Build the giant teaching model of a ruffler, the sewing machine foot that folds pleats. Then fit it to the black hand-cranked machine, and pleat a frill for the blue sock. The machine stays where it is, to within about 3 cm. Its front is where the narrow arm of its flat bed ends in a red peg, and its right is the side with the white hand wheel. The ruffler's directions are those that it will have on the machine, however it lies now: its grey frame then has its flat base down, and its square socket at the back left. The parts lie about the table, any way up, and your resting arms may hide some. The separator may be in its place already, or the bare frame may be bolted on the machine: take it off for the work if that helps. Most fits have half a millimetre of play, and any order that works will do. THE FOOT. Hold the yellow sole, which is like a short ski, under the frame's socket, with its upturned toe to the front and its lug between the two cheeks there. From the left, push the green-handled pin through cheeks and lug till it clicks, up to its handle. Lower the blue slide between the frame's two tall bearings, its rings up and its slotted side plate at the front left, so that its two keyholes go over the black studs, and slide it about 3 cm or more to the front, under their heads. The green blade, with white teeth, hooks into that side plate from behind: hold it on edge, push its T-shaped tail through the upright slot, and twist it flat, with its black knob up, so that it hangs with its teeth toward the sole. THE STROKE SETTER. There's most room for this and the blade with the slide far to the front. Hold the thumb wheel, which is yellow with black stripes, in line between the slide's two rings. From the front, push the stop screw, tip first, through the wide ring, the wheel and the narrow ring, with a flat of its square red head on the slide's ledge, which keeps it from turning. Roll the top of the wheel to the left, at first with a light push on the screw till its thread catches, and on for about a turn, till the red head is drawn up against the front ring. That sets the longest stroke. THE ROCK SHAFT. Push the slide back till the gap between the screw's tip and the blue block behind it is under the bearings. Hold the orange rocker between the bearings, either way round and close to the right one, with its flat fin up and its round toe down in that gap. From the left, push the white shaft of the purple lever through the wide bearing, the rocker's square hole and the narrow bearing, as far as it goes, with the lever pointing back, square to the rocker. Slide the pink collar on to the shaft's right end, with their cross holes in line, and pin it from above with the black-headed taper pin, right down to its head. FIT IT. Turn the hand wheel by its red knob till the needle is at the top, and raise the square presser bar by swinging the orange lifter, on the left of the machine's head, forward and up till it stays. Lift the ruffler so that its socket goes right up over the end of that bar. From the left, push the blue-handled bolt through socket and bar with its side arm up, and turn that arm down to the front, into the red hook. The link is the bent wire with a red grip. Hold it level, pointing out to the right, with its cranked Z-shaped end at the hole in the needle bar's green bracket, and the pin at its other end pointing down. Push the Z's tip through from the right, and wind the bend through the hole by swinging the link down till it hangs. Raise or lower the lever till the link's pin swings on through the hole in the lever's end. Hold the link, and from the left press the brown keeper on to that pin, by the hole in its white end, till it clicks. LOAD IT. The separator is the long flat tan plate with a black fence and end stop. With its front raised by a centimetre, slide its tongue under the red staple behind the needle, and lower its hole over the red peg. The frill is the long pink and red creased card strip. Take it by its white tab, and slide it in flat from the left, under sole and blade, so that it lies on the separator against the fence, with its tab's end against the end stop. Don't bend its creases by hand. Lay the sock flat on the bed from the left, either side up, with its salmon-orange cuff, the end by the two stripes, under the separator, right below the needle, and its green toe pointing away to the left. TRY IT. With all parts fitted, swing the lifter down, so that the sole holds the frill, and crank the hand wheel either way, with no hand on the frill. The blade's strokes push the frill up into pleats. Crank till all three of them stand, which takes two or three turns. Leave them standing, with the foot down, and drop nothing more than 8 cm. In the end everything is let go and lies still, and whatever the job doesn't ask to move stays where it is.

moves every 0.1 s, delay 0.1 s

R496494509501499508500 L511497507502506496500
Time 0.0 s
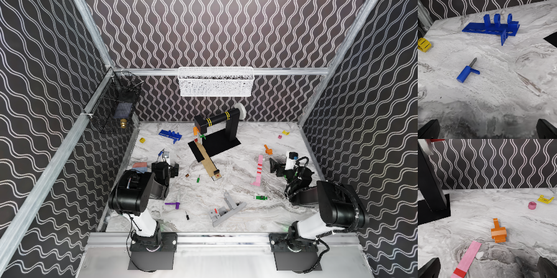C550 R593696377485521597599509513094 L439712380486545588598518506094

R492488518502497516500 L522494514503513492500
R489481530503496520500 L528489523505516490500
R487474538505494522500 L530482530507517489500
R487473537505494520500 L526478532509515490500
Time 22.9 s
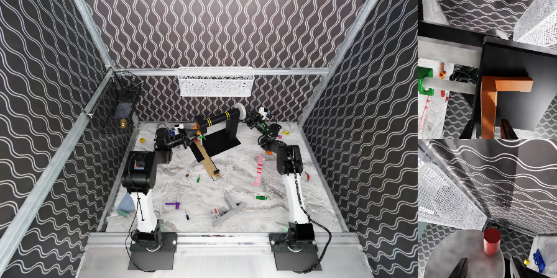C550 R554677446427465558483592535041 L486673403589499546490402517025

R499496500
R500495500
R501496500
R501497500
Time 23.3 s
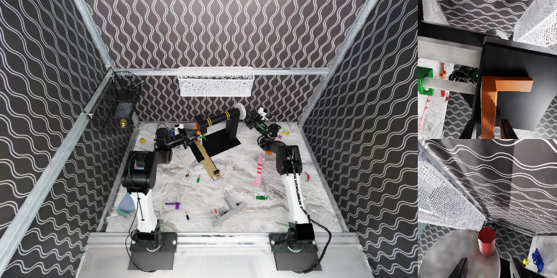C550 R553678446427465559483593534041 L486673403589499546490402517025

R501498499
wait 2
R498500503498501500500
R496501507497501500500
R492499511497501500500
R487495512
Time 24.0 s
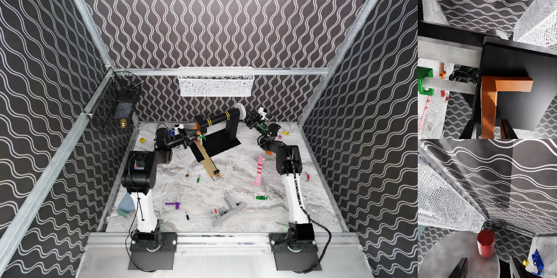C550 R553678447427466559484593534041 L486673403589499546490402517025

R489499510
R489506510496500500500
R492511510495500500500
R493511510496501500500
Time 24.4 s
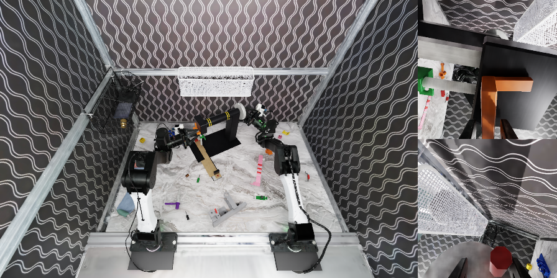C550 R549673449427464559483592535041 L486673403589499546490402517025

R494509509496501499500
R492504506499500500500
R491499503501499500500
R493500502501499500493
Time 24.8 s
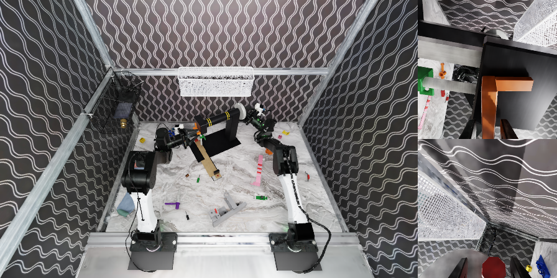C550 R547673451428465559483592534041 L486673403589499546490402517025

R496504501499499500493
R498507502498500500486
R499507501499500500486
R499505500500500500486
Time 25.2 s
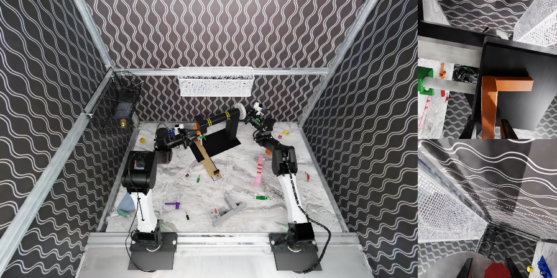C550 R546673452427465559483592534026 L486673403589499546490402517025

R500501499501500500487
R500499499501500500489
R500499499501500500489
R500499499501500500493
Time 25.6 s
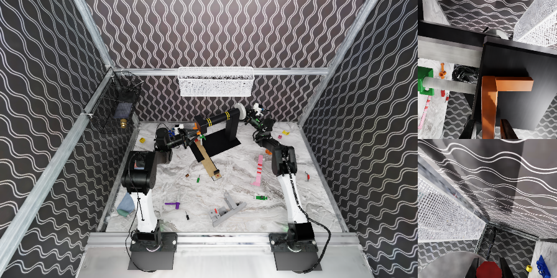C550 R546674452427465559483593533018 L486673403589499546490402517025

R500499499501500500493
R500499499501500500493
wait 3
R499499502500500499490
R499499504498500499490
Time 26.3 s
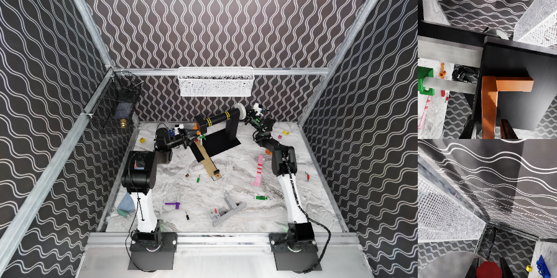C550 R546674452427465559483593533018 L486673403589499546490402517025

R498493505
R497488506499500499490
R497483505
R498479504500500500490
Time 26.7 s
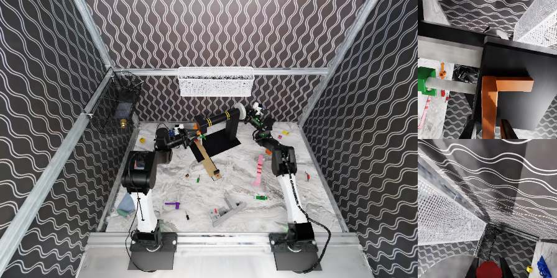C550 R546672453427465559483593533018 L486673403589499546490402517025

R501477501
R503472499501500500490
R504469496
R505464493502500500490
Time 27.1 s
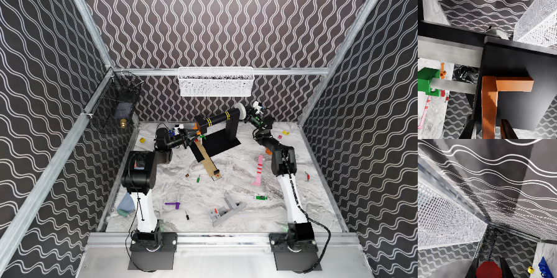C550 R545671453427466559483593533018 L486673403589499546490402517025

R507460489
R508455486503500500490
R509450482505499500490
R509444479507499501490
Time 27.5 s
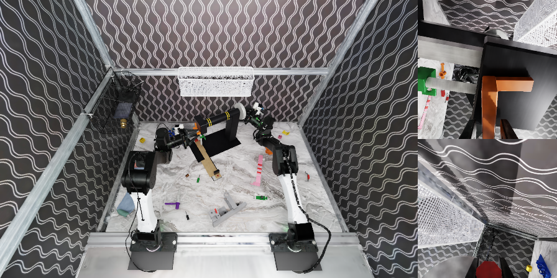C550 R546673453427469561485594529018 L486673403589499546490402517025

R509441477509498501490
R509437476511498502490
R509434476513498502490
R508432478513498503490
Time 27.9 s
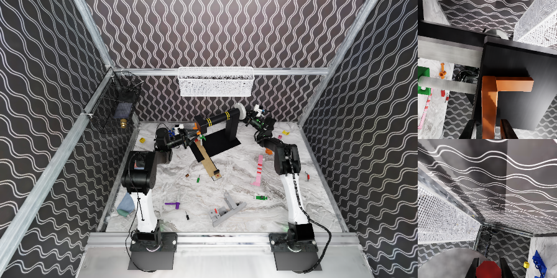C550 R547676451427473563486596525018 L486673403589499546490402517025

R507430480514498503490
R506429481514498503490
R506428482514498503490
R506428482514498503490
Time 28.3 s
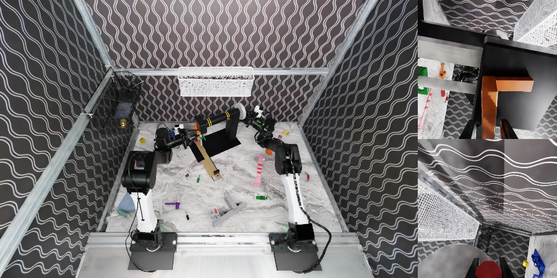C550 R547677450427474563487596524018 L486673403589499546490402517025

R505428482514498503490
R505429483515498503490
R504429484515498503490
R504429484515498503490
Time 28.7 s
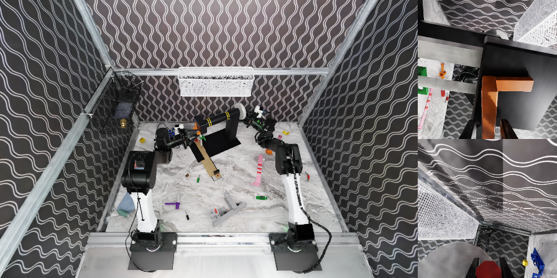C550 R548677449427475564487596523018 L486673403589499546490402517025

R504430485515498503490
R505430483515498503490
R505431484515498504490
R505431484515498504490
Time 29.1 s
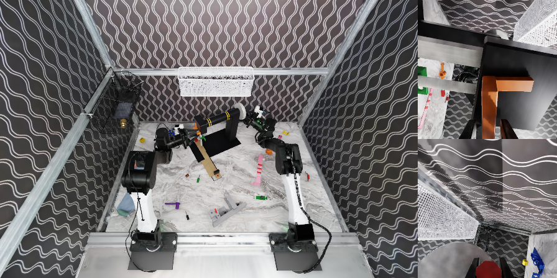C550 R548677449427475564487597523018 L486673403589499546490402517025

R505431484515498504490
R505431484515498504490
R505430484515498504490
R505431484515499504490
R505431484515499504490
R505430484515499504490
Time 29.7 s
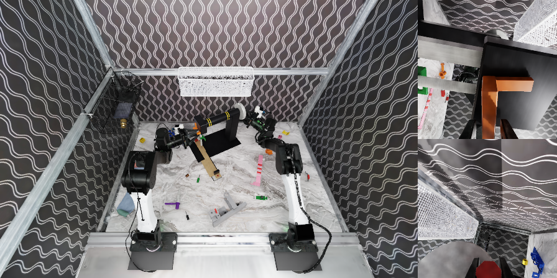C550 R548677449427475564487597522018 L486673403589499546490402517025

R504430485516498504490
R504430485516499504490
R504430485516499504490
R504430485516499504490
R504430485516499504490
R500500500500500500490
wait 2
R500497500
R500497500
R500497500
R500497500
R500497500
R500498500
R501492495508499502490
R502487490515499503490
R503494489516499503490
R504500487517498503490
